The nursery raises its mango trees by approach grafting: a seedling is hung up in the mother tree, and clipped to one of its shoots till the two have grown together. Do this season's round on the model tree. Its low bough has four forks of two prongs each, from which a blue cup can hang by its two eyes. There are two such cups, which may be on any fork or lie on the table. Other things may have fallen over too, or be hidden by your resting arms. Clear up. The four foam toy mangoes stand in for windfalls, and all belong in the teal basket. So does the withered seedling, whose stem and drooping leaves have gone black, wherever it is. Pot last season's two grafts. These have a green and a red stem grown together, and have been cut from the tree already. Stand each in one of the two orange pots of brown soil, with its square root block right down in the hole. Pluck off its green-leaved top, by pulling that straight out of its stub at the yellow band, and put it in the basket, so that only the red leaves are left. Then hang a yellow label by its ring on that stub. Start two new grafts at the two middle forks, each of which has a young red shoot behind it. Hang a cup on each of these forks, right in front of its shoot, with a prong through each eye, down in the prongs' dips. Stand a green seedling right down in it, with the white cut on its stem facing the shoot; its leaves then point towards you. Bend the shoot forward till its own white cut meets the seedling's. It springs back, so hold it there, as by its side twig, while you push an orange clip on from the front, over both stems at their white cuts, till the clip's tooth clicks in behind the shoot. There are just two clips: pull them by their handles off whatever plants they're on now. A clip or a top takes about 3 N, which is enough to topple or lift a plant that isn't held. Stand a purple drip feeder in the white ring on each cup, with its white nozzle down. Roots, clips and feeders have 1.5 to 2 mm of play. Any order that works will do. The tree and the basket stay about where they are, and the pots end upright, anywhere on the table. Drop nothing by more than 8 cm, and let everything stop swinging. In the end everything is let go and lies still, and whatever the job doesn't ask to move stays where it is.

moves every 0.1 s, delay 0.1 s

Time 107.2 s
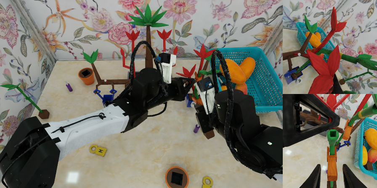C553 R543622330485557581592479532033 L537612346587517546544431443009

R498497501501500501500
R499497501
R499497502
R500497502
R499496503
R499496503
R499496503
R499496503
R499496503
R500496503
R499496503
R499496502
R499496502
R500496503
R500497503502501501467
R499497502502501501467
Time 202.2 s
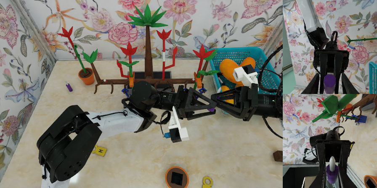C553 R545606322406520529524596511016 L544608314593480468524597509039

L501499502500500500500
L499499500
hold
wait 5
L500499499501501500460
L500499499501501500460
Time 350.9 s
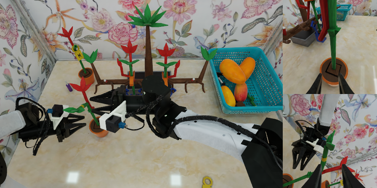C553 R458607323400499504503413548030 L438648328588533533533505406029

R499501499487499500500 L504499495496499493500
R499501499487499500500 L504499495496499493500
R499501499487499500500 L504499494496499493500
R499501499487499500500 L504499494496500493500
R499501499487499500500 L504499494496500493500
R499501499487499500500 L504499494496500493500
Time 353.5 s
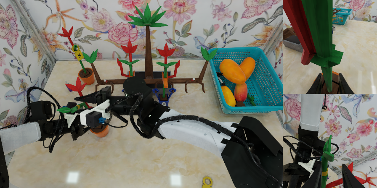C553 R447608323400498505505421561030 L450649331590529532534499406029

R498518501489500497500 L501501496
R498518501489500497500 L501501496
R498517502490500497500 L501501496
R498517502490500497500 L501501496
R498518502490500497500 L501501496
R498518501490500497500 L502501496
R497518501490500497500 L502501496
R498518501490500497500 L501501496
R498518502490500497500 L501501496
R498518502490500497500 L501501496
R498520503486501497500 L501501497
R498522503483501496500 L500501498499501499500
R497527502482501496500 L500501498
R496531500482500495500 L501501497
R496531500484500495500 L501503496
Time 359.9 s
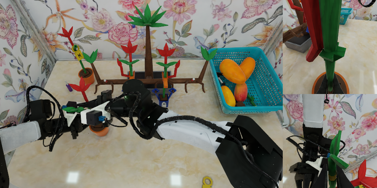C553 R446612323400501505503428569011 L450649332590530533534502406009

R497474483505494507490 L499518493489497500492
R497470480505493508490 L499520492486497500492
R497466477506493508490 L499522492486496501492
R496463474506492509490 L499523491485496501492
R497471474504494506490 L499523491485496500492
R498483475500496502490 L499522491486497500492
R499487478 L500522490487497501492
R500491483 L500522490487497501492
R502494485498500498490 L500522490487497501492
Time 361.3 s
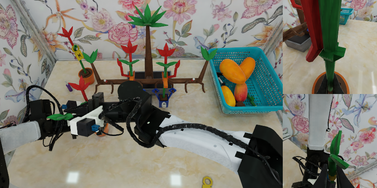C553 R445599310400496498501425567011 L449649332589530533535500406009

R501502493 L502495496504503498492
R501506497498501498490 L502495496503502498492
R500507498498501498490 L502495496503502498492
R500507498498501498490 L503495496502502497492
R501500499499501500490 L502495496502502497492
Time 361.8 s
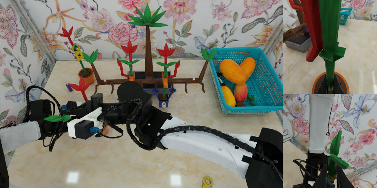C553 R445598309400496498501425567011 L449649332590530533534501406009

R501494501500500502490 L502495496502502497492
R501494500 L502500496500501498492
R501494500 L502504496498501498492
R501494499 L501504496
R501494500 L501504496
R501494499 L501504496
R501494499 L502503496
R501494499 L502503496
R501494499 L501504496
R501494499 L501504496
R501495499 L501503496
R501495499 L502504496
R501497499 L502504496
R501497500 L501504496
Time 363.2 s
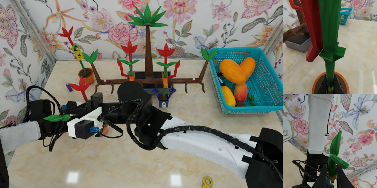C553 R445597309400495498502425566011 L449649332590530533534501406009

R501498500 L501503496
R501498500 L501504496
R500498499 L502504496
R500498499 L502504496
R500498499 L501504496
R501498500 L501504496
R501498500 L501503496
R501498500 L502504496
R500498499 L502504496
R510514505494504492490 L501504496498501498518
R519530512488507484490 L501503496498501498518
R540533520480512479490 L501504496498501498515
R555533529475516477490 L502503496
R569530535472521477490 L502503496
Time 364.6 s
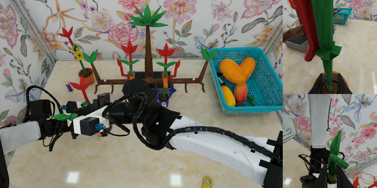C553 R455599312400507505500434575011 L449649332590530533534501406025

R576527534472523478490 L501503496
R578530531471524479490 L496500480496503496500
R579535529470525479490 L491497465494506494500
R578532529471526481490 L476494477496502496514
R578527528472527483490 L464493493498497496514
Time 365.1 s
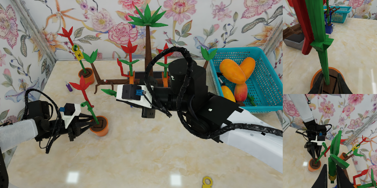C553 R486597325409527532518455588011 L445649329589532532533501406032

R577527525472528485490 L457502514499492502508
R577526522473529486490 L453511529499488507500
R575525520473529487490 L450516543500483510500
R574526518473529488490 L446518553500479510500
R571532517472529488490 L442517560500474508500
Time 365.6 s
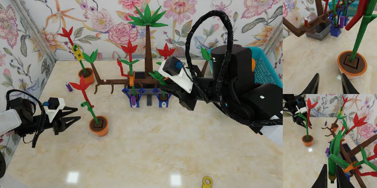C553 R514600334428547551544474586011 L428650340581538545546508411039

R569538516470529488490 L439515565501470506500
R567540513469528489490 L441512565503468501500
R565542513468528489490 L442510564504467497500
R563546511467527490490 L447511559505468492500
R562547509467527490490 L451513554505471488500
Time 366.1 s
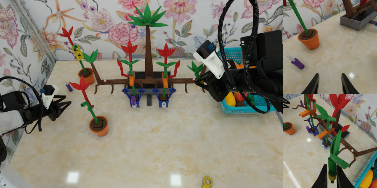C553 R544607342457570556575494566011 L409658365556542572575510435039

R562547507467526491490 L461513548505477487500
R562546506467526492490 L469511543506483488500
R562548505467526492490 L479507533505489491500
R561549504467526493490 L485506525505493494500
R562551503467526493490 L492503514503496496500
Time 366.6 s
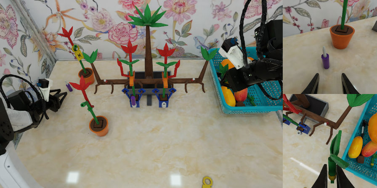C553 R568619348480589541593505536011 L398664380544533583588500453039

R564551503467526494490 L496503508502498498500
R566553503468526494490 L499503503
R566555503469525494490 L500504502
R565558503473524495490 L500505500
R564559504475523495490 L500504499
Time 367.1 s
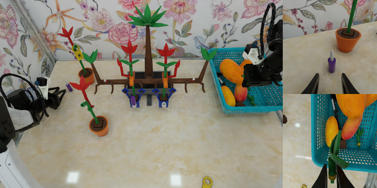C553 R595634356495598518600505500011 L397664381543531585589500455039

R560562505480520496490 L500504499
R556563509484518496490 L500505499
R542566505487513497490 L500505499
R532566506491509498490 L501505499
R515554498493505499490 L500504499
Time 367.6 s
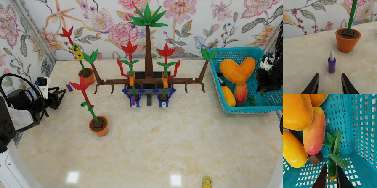C553 R617654362502600507597499476011 L397664381543531585589500455039

R504545490494502500490 L500505499
R497548484490500502490 L500505499
R496549481488500502490 L500505499
R497534486491499502519 L500505499
R497529487491499502519 L500505499
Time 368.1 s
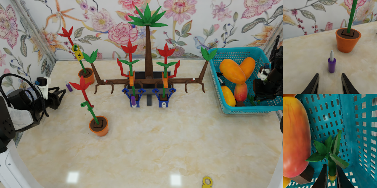C553 R618666361502600504597499474014 L397663381543531585589500455039

R497525486491499502515 L501505499
R497524485491499502500 L501506498
R497524484490499502500 L501506498
R496524483490499502500 L501506498
R496523484490499502500 L501506498
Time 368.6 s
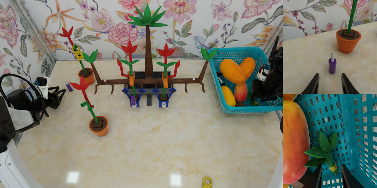C553 R618667361503600505597499474029 L397663382543530585589501455039

R496523483490499502500 L501506498
R496522483490499502500 L502506498
R496522483490499502500 L502506498
R495497479489499502500 L502506498
R494473475489499502500 L501506497
R495472480490499502500 L501506498
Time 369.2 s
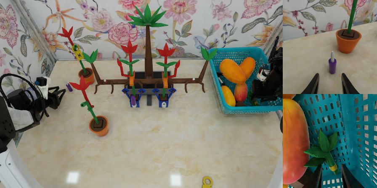C553 R618665360502600504597499474029 L397663382543530585589501455039

R497480486491499502500 L501506498
R497496484490499502500 L501506498
R496509482489499503500 L501505498
R495519480487499503500 L501504498
R495521482488499503500 L501504498
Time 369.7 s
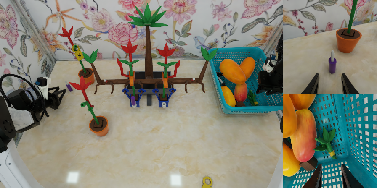C553 R618654361503600506597499474029 L397664382543531585589501455039

R496514487492498502500 L501504498
R496508492495497502500 L501504498
R496508492495497502500 L501504498
R496508492495497502500 L501504498
R497509491495497501500 L502504498
R497509491495498501500 L502503498
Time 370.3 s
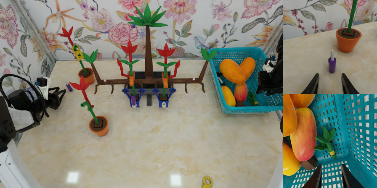C553 R618654361503600506597499474029 L397664381543531585589500455039

R497509490494498502500
R496508489494497502500
R496508489494497502500
R496508490494497502500
R496508489494498502500
R496508489494498502500
R496508490494498502500
R497508490494498502500
R497508490494498501500
R496508489494497502500 L502503509
R496508487493497502500 L505506518500498500500
R496508487493498502500 L508507525
R496508487493498502500 L510504529501499501500
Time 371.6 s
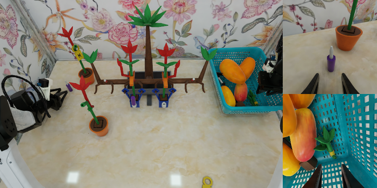C553 R618655361503600506597499474029 L399668383543532584589497455039

R496508487493498502500 L508499528
R496508487493498502500 L505497525503499502500
R496508487493498502500 L501496517
R496508488493498502500 L499495512
R497508491494498502500 L497494508
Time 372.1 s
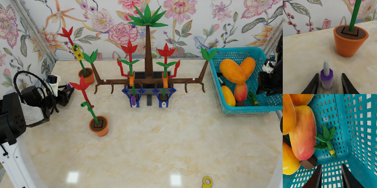C553 R618655360502600504597499475029 L404670389545532584589498454039

R498507494496498501500 L496493508
R499507496497499501500 L496492506
R499507498 L496490505
R499507498 L496491505
R499507498 L496491505
R499507498 L496491505
R499507498 L496491505
R499507498 L496490505
R499507498 L496491505
R499507498 L497491504
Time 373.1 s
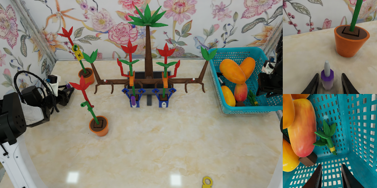C553 R617655359502600502597499476029 L403670390544532584589498454039

R499507498 L497491504
R499507498 L498492504
R499507498 L498491504
R499507498 L498492504
R499506498 L498491504
R499506498 L498491504
R499506499 L498491504
R499506499 L498491504
R499506499 L498491504
R499506499 L498492503
R500506499 L499493502
R499506499 L499495501
R499506499 L499495501
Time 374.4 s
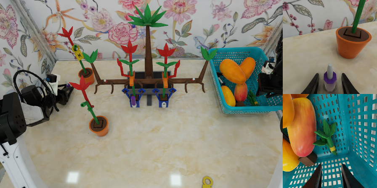C553 R617655358501600502597499476029 L403669391543532585589499455039

R499506499 L500495501
R499506499 L500495501
R499506499 L500495501
R500506499 L500495501
R500506499 L500495501
R500506499 L500495501
R500505499 L500495501
R499506499 L500495501
R500505501499500500500 L501491501501498501500
R501505503500500500500 L502487500502495501500
R501505503 L502489500502496500500
R501505502 L503495498501497500500
R501505502 L502502497
R501505502 L502506496
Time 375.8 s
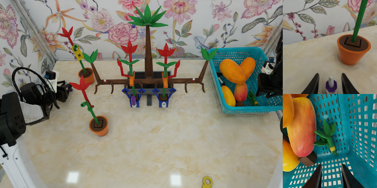C553 R617655358501600502597499476029 L402664392539529587591502458039

R501505503 L501510496497499498500
R501505503 L501513496497500498500
R501504503 L501513496497500498500
R501504503 L501512496497500498500
R501504503 L501513496497500498500
R501504503 L501513496497500498500
R501504503 L501513496497500498500
R501504503 L501512496497500498500
R501502503 L501513496497500498500
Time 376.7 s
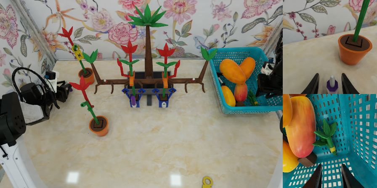C553 R617657358501600500597499476029 L402665392539529587591502459039

R501499503 L501512496497500499500
R501498502 L501512496497500499500
R500498502 L501513496497500499500
R500498502 L501512496497500499500
R500498502 L501512496497500499500
R500498502 L501512496497500499500
R500498502 L501512496497500499500
R500498502 L501512496497500499500
R500498502 L501512496497500498500
R500498502 L502519493495501497500
R500498501 L503525489494501495500
R500498501 L504524490494502496500
R500498501 L505520492495502496500
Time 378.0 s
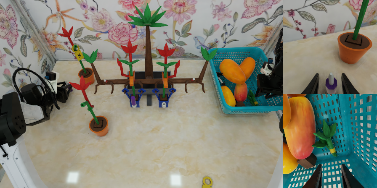C553 R617657359501600501597499476029 L403668391539531586591500459039

R500498500 L503512495497502497500
R500498500 L503508496498502497500
R500498500 L501502499500501499500
R500498500 L500496503501500501500
R500498500 L500496502
R500498500 L500497502
L498497502
L498497502
L498497502
L499497502
L499497502
L499497502
L499497502
L499497502
L499497502
L499497502
L499497502
L499498501
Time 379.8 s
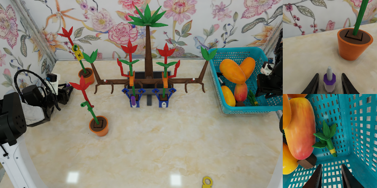C553 R617657359501600501597499476029 L403668391539532586591499459039

hold
hold
hold
R483487496502504506512 L500500500500500500460
R465476492503508512512 L500499500500500500460
R445464488504511518506 L500499500500500500482
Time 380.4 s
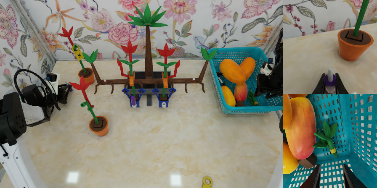C553 R615656358498600501597502474040 L403668391539532586591499459016

R431453486505513522500 L500499500500500500484
R422451480502514526500 L500499500500500500484
R419454474499516529500 L500499500500500500484
R421463467492517532500
R423468462488518534500
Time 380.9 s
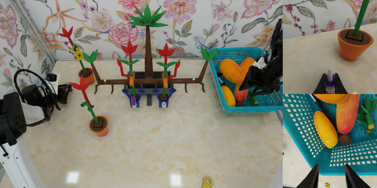C553 R588639352472596509588529462040 L403668391539532586591499459016

R427474460483518534500 L504495495496501497490
R429477459479517534500 L508490490492502494490
R432479461476516533500 L507469493492501495490
R434480462474515533500 L505449497494499496490
R435481462472514532500 L515440493494499496490
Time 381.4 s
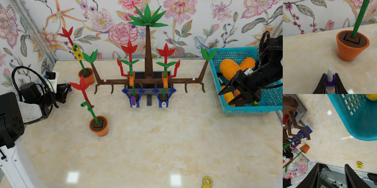C553 R563633338439579498564548440040 L403661390540536584591494459016

R436480463471513531500 L525440487493499494490
R434479464470510529500 L537437485493500494490
R433479466469507528500 L542436485494500494490
R430488470471502525500 L544440483494499495490
R428496474473498523500 L542443482494499495490
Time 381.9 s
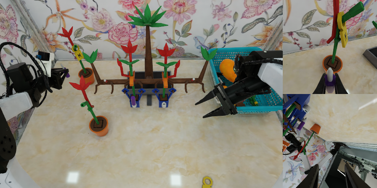C553 R538631325417552481544541420040 L416631386542536584591492458016

R435499478478496518500 L542444481495499496490
R443502482481495514500 L542443480497499497490
R460504488484497510500 L543444477499499498490
R472504491487498507500 L544444476501499499490
R485503496490500504500 L546446474504500500490
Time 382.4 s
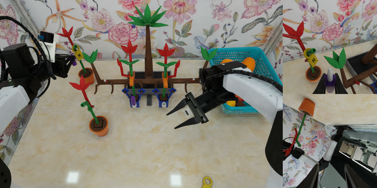C553 R517631317413535465547536419040 L434606377544535583589492456016

R492503499491501503500 L546446473507500502490
R495503500492502502500 L549454469512502504490
R496504500492502502500 L550459466516503506490
R498502500494501501500 L553468461519505507490
R500500500495500500500 L554477458521507507490
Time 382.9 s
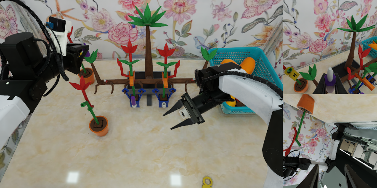C553 R516630317412533465546535418040 L457587361550523583585504447016

R500500500495500500500 L555486456523509505490
R500500500495500500500 L555491455525510503490
R499502501496501500500 L552501454525512501490
R499502501496501500500 L551506454525513499490
R499502501496501500500 L546519457523514497490
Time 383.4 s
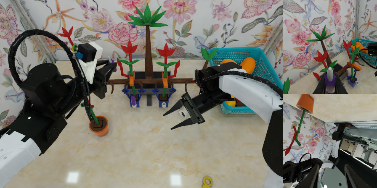C553 R516630317412533465546535418040 L481591339566508575572521434016

R500502501495501500500 L545527459521515496490
R500502501495501500500 L542534458518517495490
R499502501495501500500 L541535456517518495490
R499502500495500500500 L537541458512518496490
R499502501495501500500 L534545460509517497490
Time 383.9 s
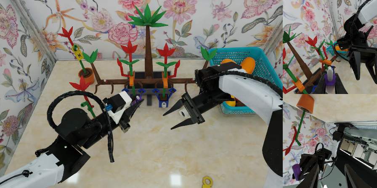C553 R516630317412533465546535418040 L498613321582500557555530422016

R499502501495501500500 L528540466506515498490
R499502501496501500500 L523535470504513499490
R499502501496501500500 L515520477504509498490
R500502501496501500500 L510512482504507498490
R500502501495501500500 L504504488503504498490
